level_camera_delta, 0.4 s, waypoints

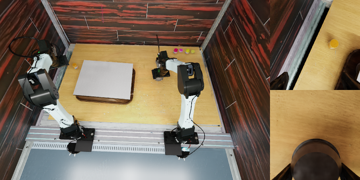R 188 868 629, -7 95 31, 98 1 20, 76. L -491 736 622, -20 83 52, 93 0 36, 87. Camera 886, 1 86 50, 100 -1 0

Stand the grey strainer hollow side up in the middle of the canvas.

R470402499526524543485 L533460495527507494501
